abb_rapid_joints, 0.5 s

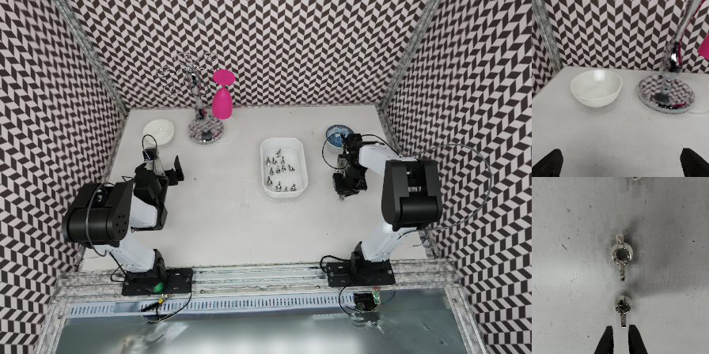R joints 1 95 55 -50 0 0, 267 -301 40, 0 1 -100, 1 -100 -1, 14. L joints 0 91 13 68 -3 -2, 372 317 122, 98 6 -19, 7 -100 3, 91. Camera -184 -2 891, 53 -3 -85, -4 -100 1
T_ROB_R: MoveAbsJ [0.6,94.9,54.9,-49.6,-0.2,0.1], vmax, fine, tool0;
T_ROB_R: g_MoveTo 14.0;
T_ROB_L: MoveAbsJ [0.0,90.9,13.2,67.8,-3.4,-1.8], vmax, fine, tool0;
T_ROB_L: g_MoveTo 91.4;

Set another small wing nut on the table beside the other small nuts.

T_ROB_R: MoveAbsJ [12.0,96.5,74.2,-65.1,0.2,7.5], vmax, fine, tool0;
T_ROB_R: g_MoveTo 13.9;
